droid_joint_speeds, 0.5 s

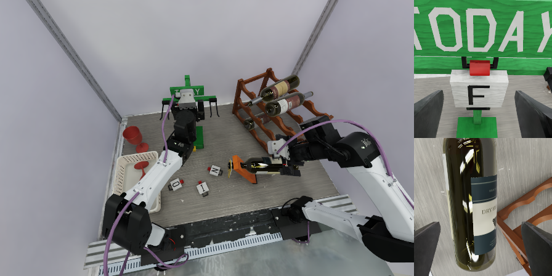R joints 20 61 80 -80 -19 -59, 186 -210 263, 32 47 -82, 95 -18 26, 87. L joints -32 90 72 20 -26 0, 465 106 327, 99 -10 1, -10 -99 1, 74. Camera -27 107 824, 53 -8 -84, -17 -99 -1

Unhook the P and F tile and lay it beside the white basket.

[0.00, 0.00, 0.00, 0.00, 0.00, 0.00, 0.00, 0.00, 0.00, 0.01, 0.00, 0.01, 0.00, 0.20]
